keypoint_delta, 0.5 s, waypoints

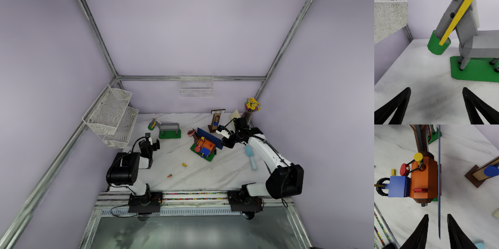R 247 713 437, -43 85 31, 57 -1 82, 32. L -273 812 502, -15 39 91, 99 7 13, 95. Camera 892, 1 77 63, 100 -1 0

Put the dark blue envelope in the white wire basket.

R501504500507502506503501498 L500500500
